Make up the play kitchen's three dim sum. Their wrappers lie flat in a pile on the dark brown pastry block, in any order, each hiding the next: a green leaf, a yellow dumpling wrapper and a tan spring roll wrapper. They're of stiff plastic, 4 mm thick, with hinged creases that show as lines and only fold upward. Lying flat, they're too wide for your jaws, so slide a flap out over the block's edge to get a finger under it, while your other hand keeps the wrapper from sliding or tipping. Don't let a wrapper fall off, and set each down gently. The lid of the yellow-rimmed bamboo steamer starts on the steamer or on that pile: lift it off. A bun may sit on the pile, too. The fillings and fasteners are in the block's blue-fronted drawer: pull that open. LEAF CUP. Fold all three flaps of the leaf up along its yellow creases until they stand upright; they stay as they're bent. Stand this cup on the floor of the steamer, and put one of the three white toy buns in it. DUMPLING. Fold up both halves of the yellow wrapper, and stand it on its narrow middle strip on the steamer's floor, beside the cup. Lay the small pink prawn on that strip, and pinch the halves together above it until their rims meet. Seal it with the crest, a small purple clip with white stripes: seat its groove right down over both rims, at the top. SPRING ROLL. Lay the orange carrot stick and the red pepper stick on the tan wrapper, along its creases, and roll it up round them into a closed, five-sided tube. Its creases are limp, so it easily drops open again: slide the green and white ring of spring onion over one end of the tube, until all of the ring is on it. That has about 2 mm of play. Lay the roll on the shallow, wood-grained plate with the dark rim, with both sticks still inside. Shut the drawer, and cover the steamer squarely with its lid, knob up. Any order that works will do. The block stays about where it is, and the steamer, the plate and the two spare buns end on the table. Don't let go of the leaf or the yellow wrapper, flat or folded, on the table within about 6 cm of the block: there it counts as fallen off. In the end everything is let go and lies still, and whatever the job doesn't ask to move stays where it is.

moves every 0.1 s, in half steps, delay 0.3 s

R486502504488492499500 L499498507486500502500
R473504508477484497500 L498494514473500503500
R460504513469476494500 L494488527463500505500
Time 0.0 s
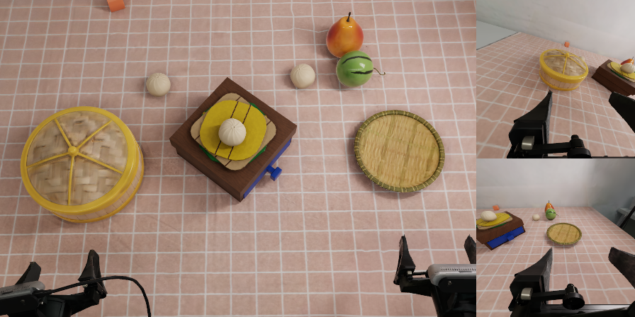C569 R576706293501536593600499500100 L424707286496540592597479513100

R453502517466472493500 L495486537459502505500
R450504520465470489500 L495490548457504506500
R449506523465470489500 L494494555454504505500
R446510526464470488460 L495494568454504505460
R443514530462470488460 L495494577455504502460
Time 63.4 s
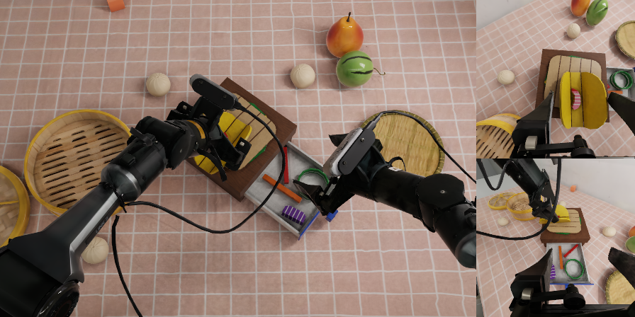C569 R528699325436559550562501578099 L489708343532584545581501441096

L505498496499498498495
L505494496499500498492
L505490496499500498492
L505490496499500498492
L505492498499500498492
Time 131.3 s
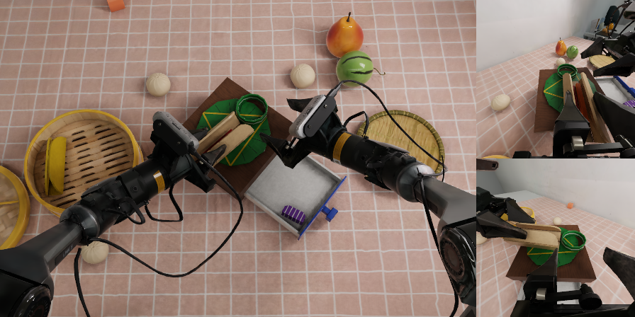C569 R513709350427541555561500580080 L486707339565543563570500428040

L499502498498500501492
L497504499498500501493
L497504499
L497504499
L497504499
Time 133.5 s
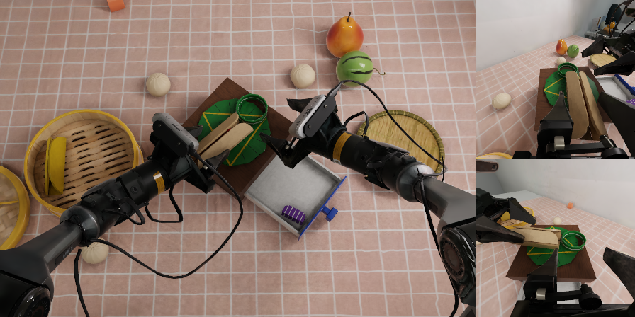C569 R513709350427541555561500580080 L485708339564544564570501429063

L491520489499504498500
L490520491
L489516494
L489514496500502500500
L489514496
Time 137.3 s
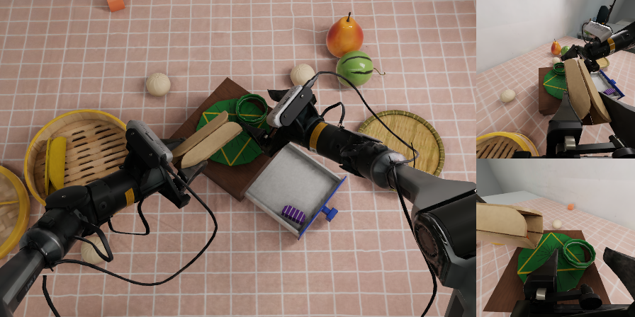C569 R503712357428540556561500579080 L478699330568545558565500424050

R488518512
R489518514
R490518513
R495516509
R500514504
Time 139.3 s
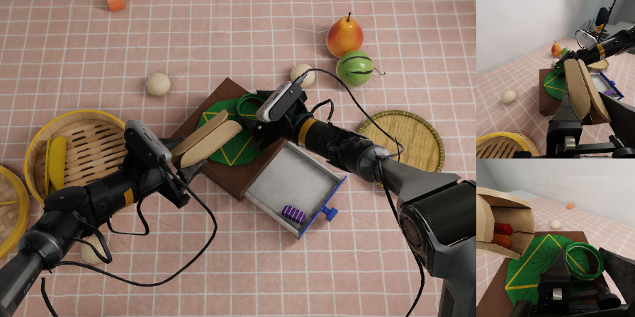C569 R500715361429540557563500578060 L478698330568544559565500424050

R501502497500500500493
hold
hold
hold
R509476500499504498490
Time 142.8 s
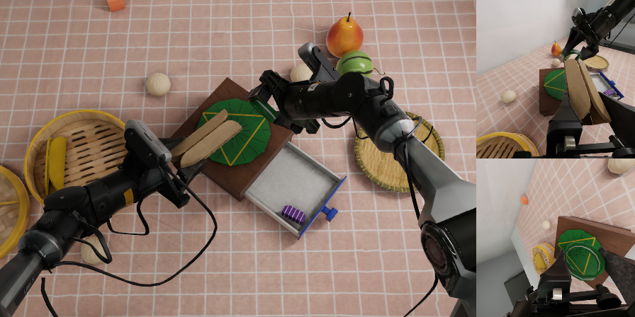C569 R506703354438572531561569462060 L478698330568544559565500424050

R478480490489502516490
R482486495495502509490
R482488493
R483490490
R482490488
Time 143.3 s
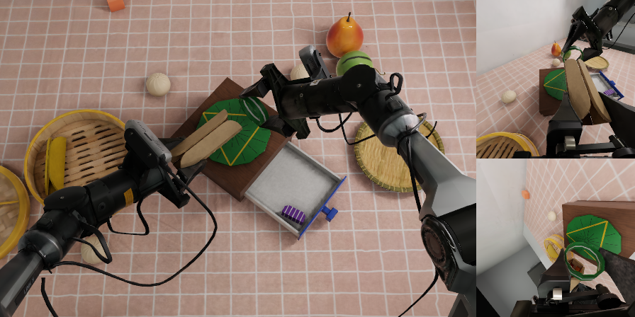C569 R502700352428565524547571448059 L478698330568544559565500424050

R486488493
R491486500
R495484502
R497484503
R498484505
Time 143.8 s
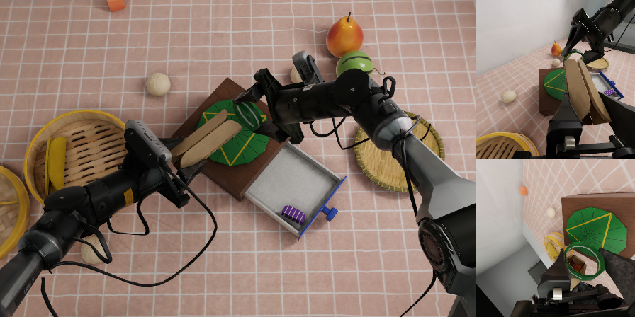C569 R499700349427565522547571447059 L478698330568544559565500424050

R498484505
R498486505
R498490505
R499492503
R499494503
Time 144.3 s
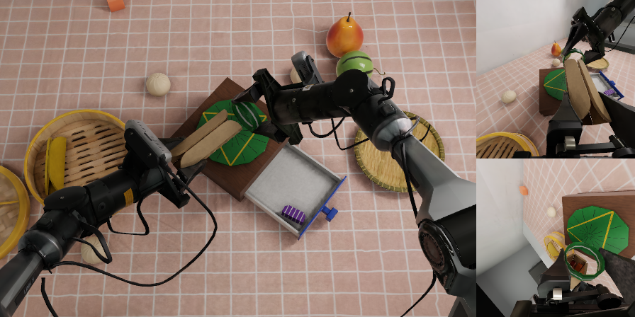C569 R498700349427565522547571447059 L478698330568544559565500424050

R499494503
hold
hold
hold
hold
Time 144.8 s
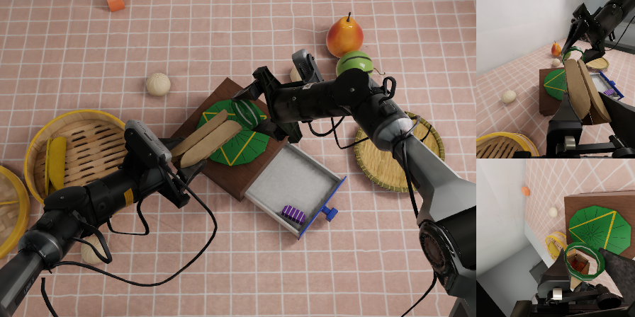C569 R498699349427564523546572447059 L478698330568544559565500424050

R497506497
R491508495
R488510492497498499490
R487514490
R490512493
R497512497
R496510495
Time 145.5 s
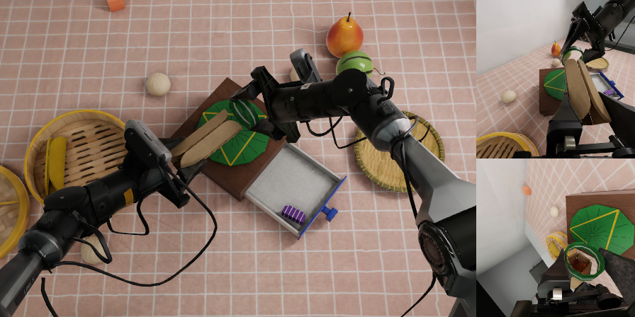C569 R497698349426564523546572448059 L478698330568544559565500424050

R492510492
R489510490
R487510486
R489510485
R489510485
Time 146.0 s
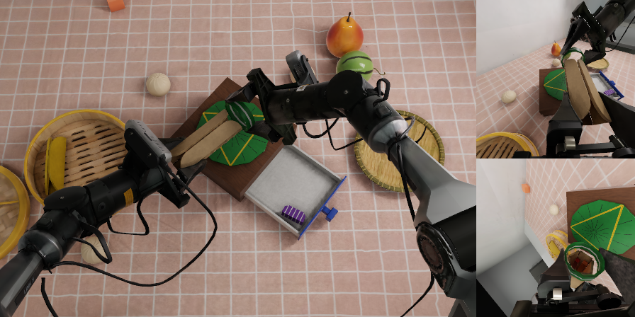C569 R495698348426563522546572448059 L478698330568544559565500424050

R487510482
R484510479
R486508478
R488508477
R488508479496496500490 L503498497
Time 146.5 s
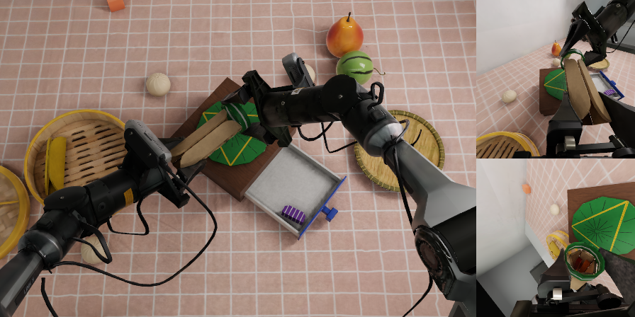C569 R494698348427563525545572447059 L477698330568544559566500425050

R488508479496494500490 L503498497
R488508479496494500490 L504498498
R488508479496494500490 L504498498
R488508479496496500490 L504498498
R489506481496496500490 L504498498
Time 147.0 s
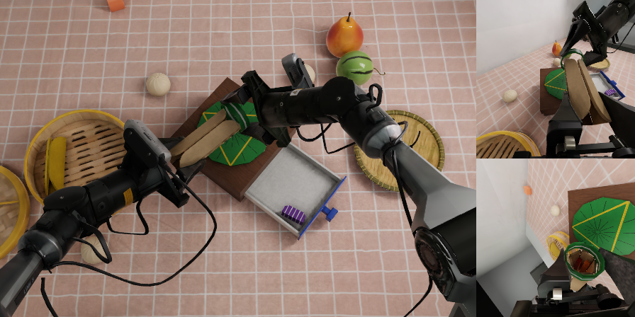C569 R493699348427563526544573447059 L477698330567544559566500425050

R490504483496496500490 L504496498
R491502484496494500490 L503494501
R492502486 L503494501
R492502486 L503494501
R492502486 L503494501
R492500488 L503496501
R493500490 L503496501
R493500490 L501496502
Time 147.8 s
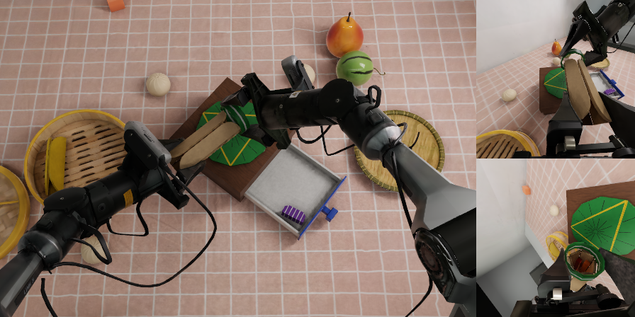C569 R493699347428564526545572447059 L477699329567545559566500425050

R491500491 L501496502
R491500491 L501496502
R491500491 L501496502
R491498491 L501496502
R491498491 L501496502
R491500491 L501496502
R491500491 L501496502
R491500491 L501496502
R502500499 L501496502
R510502507 L501496502
R512502508 L501496502
R515502513 L499498503
R517504519 L498498505
R521506523 L498498505
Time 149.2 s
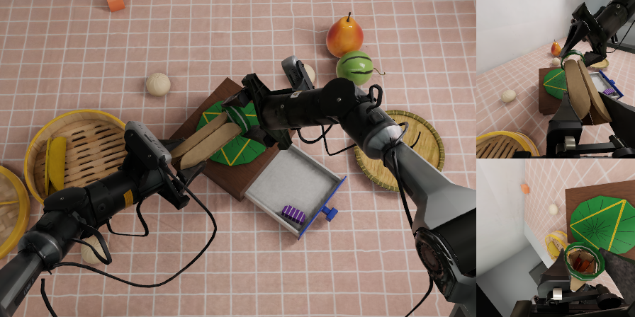C569 R494699347427564524546571447059 L477698329568544558565500424050

R523506527 L496500506
R520506526 L495500504
R520508526502506499490 L495502504
R518506525504508498490 L495504502
R522508534505510498490 L492508501
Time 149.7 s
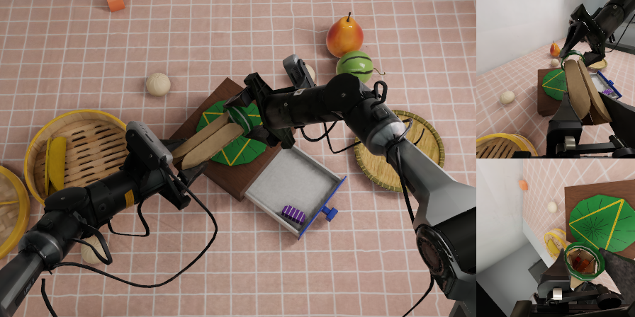C569 R495699346426564520547571447059 L478698329569544558564500424050

R524508535507512497490 L492506501
R525508537507512497490 L492506501
R528508538507512497490 L494506501
R531508541507514497490 L496506500
R531508541508514499490 L496506500
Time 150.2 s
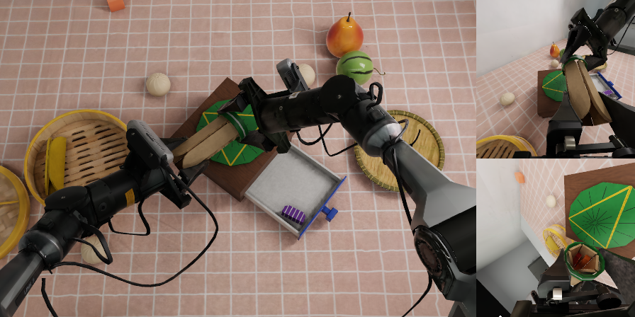C569 R492699343425564517548570447059 L479697329569543558564500423050

R532508543508514499490 L496506500
R532508543509512496490 L496506500
R527506536509510496490 L496506500
R525504533507510497490 L497504499
R519504522505506498490 L499504498
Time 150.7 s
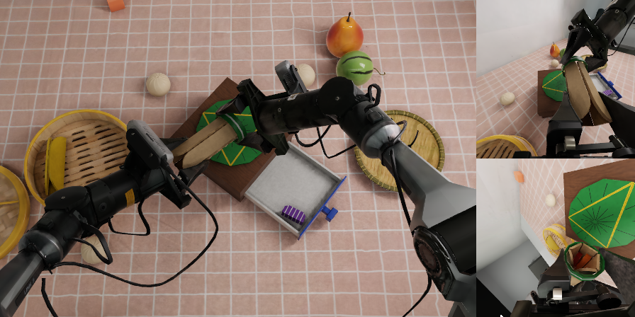C569 R492699343425564517547570447059 L479697329569543558564500423050

R509502511 L501504497
R502502504 L503502497
L507498497
L507496497
L507496497
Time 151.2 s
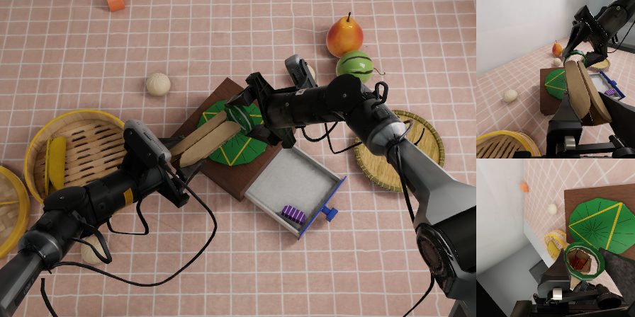C569 R495700347426564522546571447059 L477698330567544560566501425050

R495504502497498503490 L507496497
R491506504494498507490 L507498497
R489506505493496510490 L507498497
R487500506492498512490 L505498498
R491494504496498511490
R492490501497498508490
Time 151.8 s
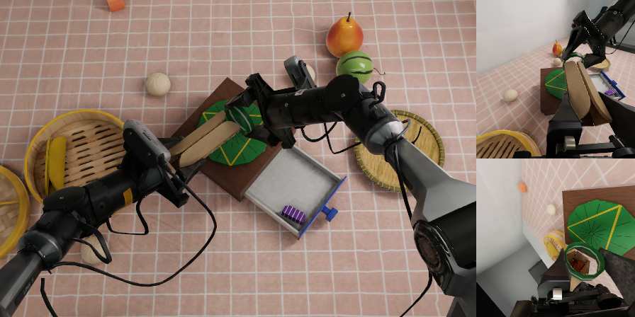C569 R495701348426564521547571447059 L477698330567544560566500425050

R496488500
R495488498
R495490498
R496490500
R497492499
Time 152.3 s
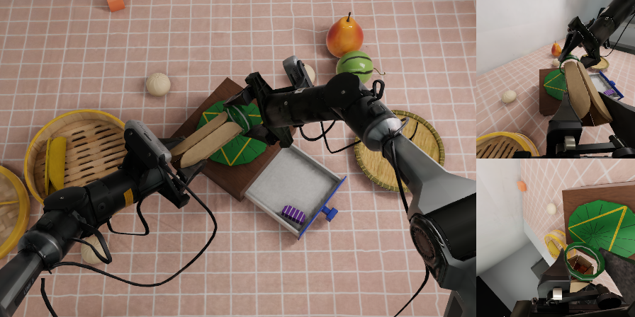C569 R494703349424562520544571446059 L477698330568544559566500425050

R497494499
R500498500
hold
hold
hold
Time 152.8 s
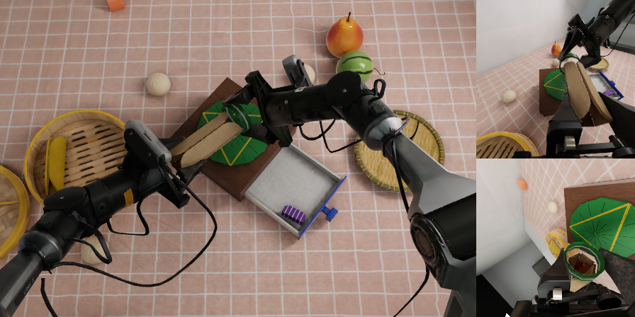C569 R494702348423561519543572445059 L477698330568544559566500424050

R500500496 L500500500498500501490
R500500491
R500502489
R501502488
R500498491
R499496494
R499494494
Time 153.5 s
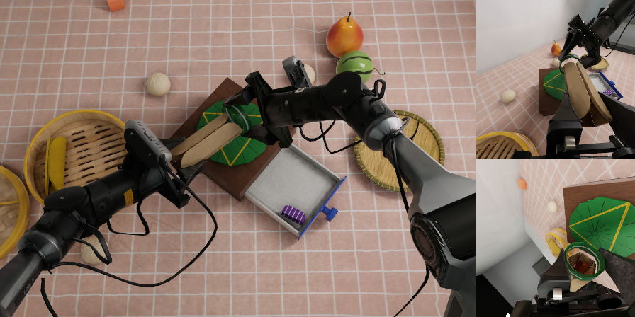C569 R494702348423561518543572445059 L478698329568544559566499425050

R499494494
R499494494
R498494496
hold
hold
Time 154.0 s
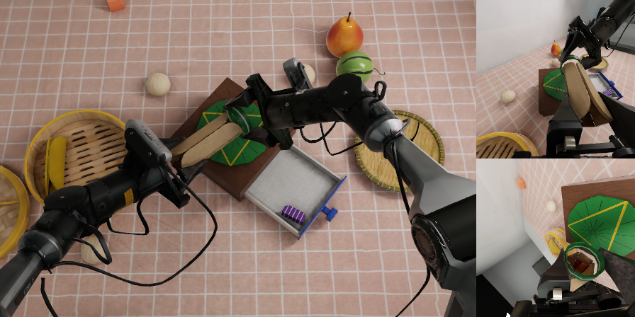C569 R494702347423561518543571445059 L478698329568544558565500424050

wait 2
R499504498
R500504496
R500504496
hold
R494498496
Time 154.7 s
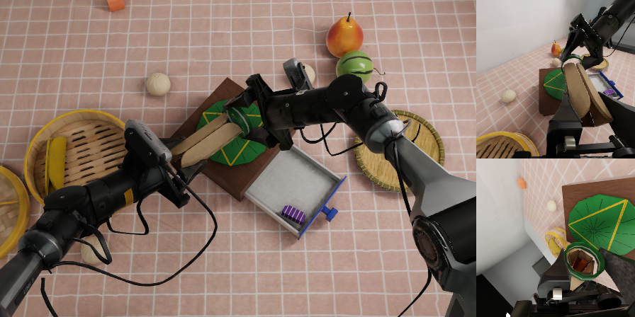C569 R494702347423561518543571445059 L478698330568544559565500424050

R490498493
R487498490
R486498489
R490498491
R496498495
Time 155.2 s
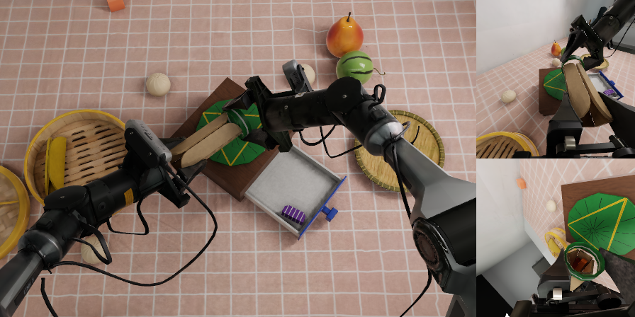C569 R494702346423561519543572445059 L478698330568544559565500424050

hold
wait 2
R492498492495504504490
R485496485490504507490
R476496480489504509490
R472494477491502509490
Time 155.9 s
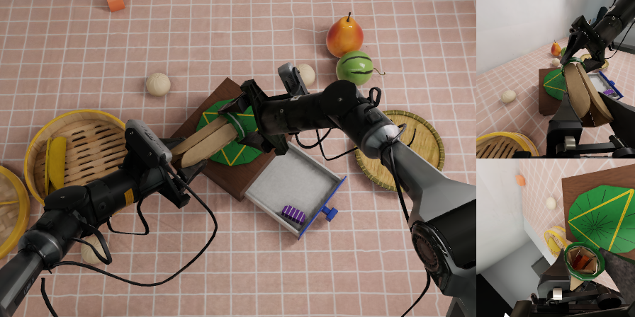C569 R492702345423561519544572446059 L478698329568544558565500424050

R469492474493500505490
R470492476
R479494483
R483496486
R484496488
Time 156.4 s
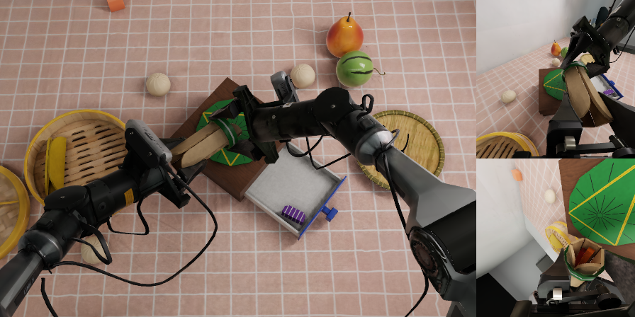C569 R487701340421558516540570441059 L478698329568544558565500424050

R485498487
R486498489
R487498490
R487496490
R487498490
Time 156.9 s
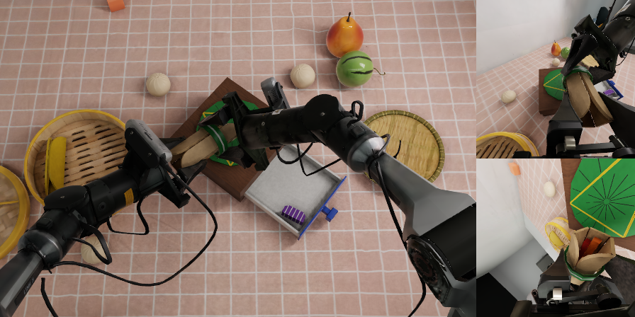C569 R483700337420558516539570441059 L478698330568544559565500424050

R490498491
R496498495
hold
hold
hold
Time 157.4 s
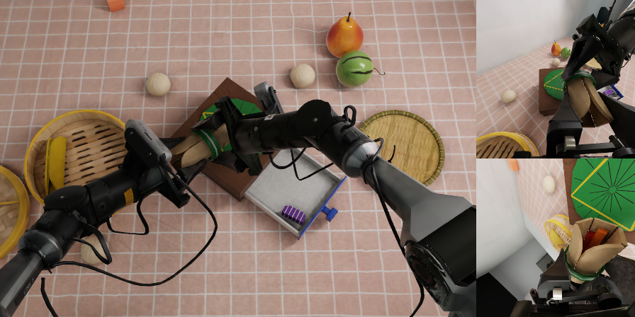C569 R480700335420558516539570440059 L478698330568544559565500424050

hold
hold
L500500500500500500525
L500500500500500500525
L500500500500500500516
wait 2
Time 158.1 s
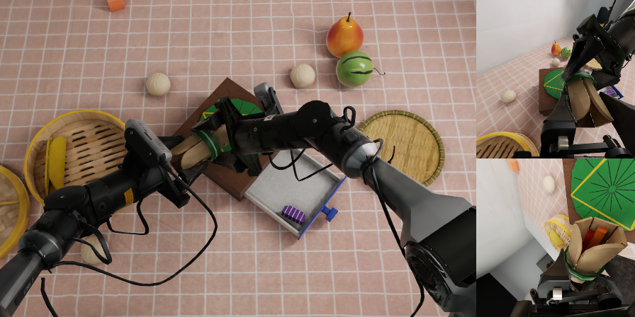C569 R480700335420558516539570440059 L478698330568544559565500424065

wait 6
L482486484
L464470468
L450464452494498496500
L449470444487496490500
R522508505506498493490 L468496457478490481500
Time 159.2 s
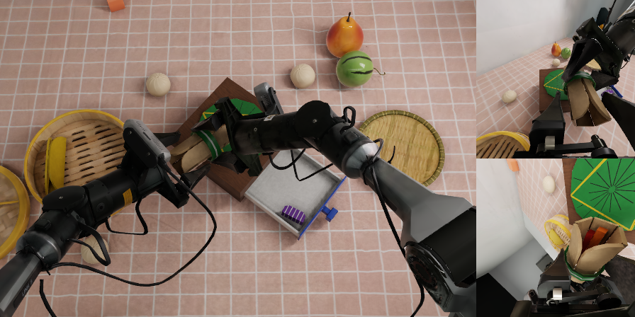C569 R481700335421559516539570440059 L476696329568544559566500425074

R547516512510496487490 L486518473471484474500
R570524515509494481490 L499528487471482474500
R585530519508494479490 L500526496473482473500
R581530514506494480490 L502524499476482476500
R581528510500498480490 L502528499477482477500
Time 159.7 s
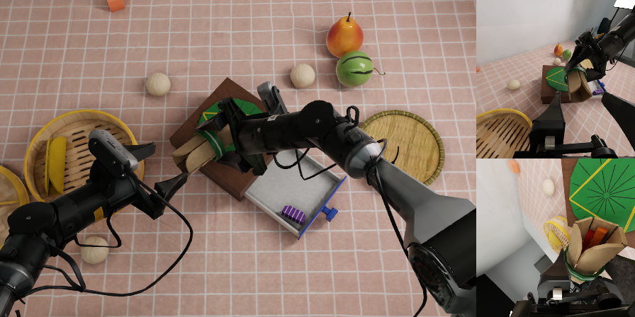C569 R484701336423561517542570443059 L468692322567543560571487431074

R583524509496502482490 L504532498475482478500
R580522508493504484490 L503532501476484480500
R584520507487510486490 L501534502475482478500
R586520506484514488490 L501534502475482478500
R581520506483514490490 L500534500476482480500
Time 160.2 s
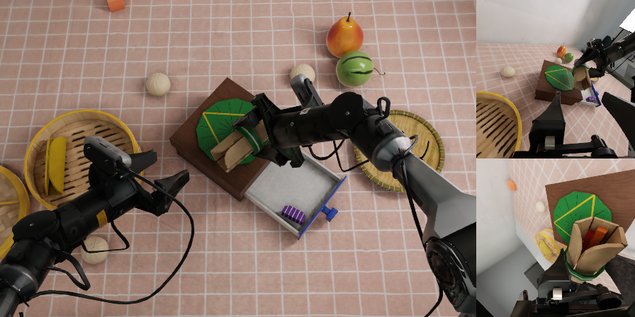C569 R501705340431570519551566445059 L469694323567540563574466443074

R583520505481518491490 L500532500476482480492
R587522503479520492490 L502534499473482479492
R581520501477520493490 L502534499476482480485
R583522500478520490490 L500534500474482481485
R585524499478520490490 L500534500474480481489
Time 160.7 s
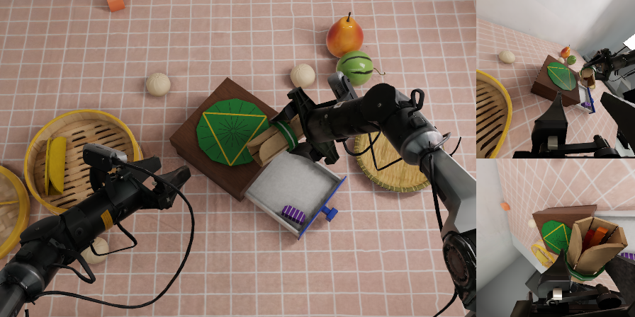C569 R517708342439576519549556434059 L469698323565539565574448458068

R581522499479518492490 L500534500477482482500
R583524500481518491490 L500536500476482480500
R584526502481518491490 L498536501474480481500
R580526502481518491490 L499534498477482482500
R582528503481518491490 L499534498477482482500
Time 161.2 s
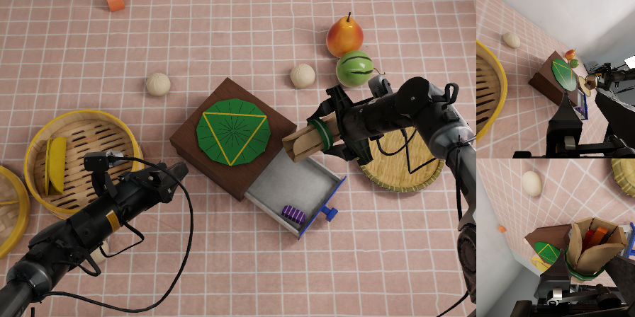C569 R534711343446582517542544421059 L469701324562539568569432476050

R585532504479520492490 L497536499475480483500
R580532504482520493490 L497534499477482482500
R580532504481524496490 L497536499477480482500
R582532503479526496490 L497538499474480481500
R576530503481524497490 L497534499477482482500
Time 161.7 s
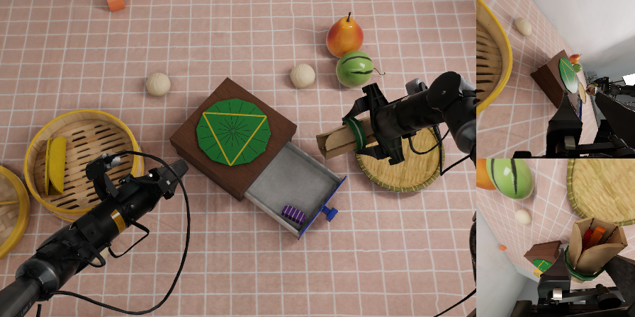C569 R551714344453587516533533412059 L469705326558540570561421494050

R568526500482524499490 L497534497478482486500
R557524501485522500490 L498532495482486488500
R548522499485520500490 L498530495485488491500
R539520498487516501490 L498528495486490493500
R531518497487512501490 L499524494489492494500
